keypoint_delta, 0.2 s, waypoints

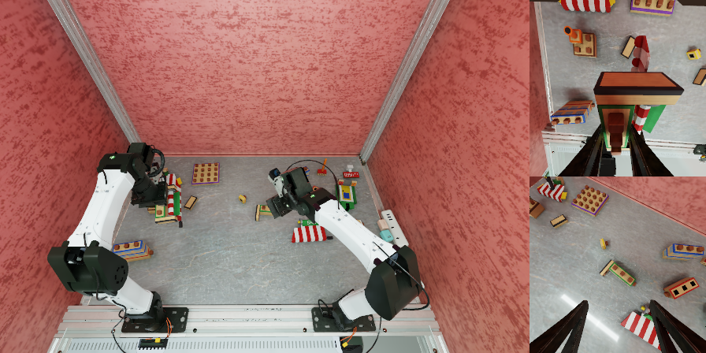R 59 704 467, -34 77 54, 83 -3 56, 80. L -346 674 429, 1 99 16, 99 -4 15, 31. Camera 893, 1 77 63, 100 -1 0

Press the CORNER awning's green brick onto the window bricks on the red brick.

R505496497497499502507498504 L474474473471499514497489537
